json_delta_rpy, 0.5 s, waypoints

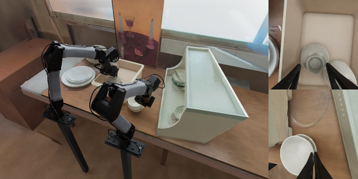R 251 -237 89, 40 21 -89, 0 -97 -23, 5. L 378 56 124, 41 4 -91, 4 -100 -2, 69. Camera -409 -481 850, 67 31 -68, 41 -91 -1

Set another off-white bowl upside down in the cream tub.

{"right": {"position": {"x": 18.3, "y": 12.5, "z": 131.2}, "rotation": {"roll": 14.3, "pitch": -0.8, "yaw": 1.3}, "grip": 0.00}, "left": {"position": {"x": 5.9, "y": 1.9, "z": 83.3}, "rotation": {"roll": -22.5, "pitch": -1.2, "yaw": 0.2}, "grip": 0.76}}
